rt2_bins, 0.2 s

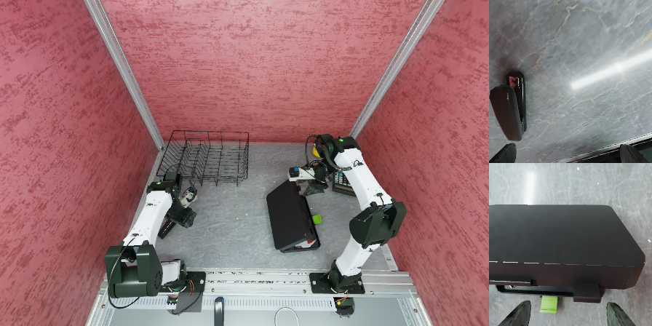R 303 -182 217, -9 39 -92, 99 10 -5, 61. L 207 313 113, 1 -1 -100, -42 -91 0, 80. Camera -113 58 898, 62 0 -78, 1 -100 1

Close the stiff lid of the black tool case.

0 127 128 124 128 129 128 96 128 128 128 128 128 128 50
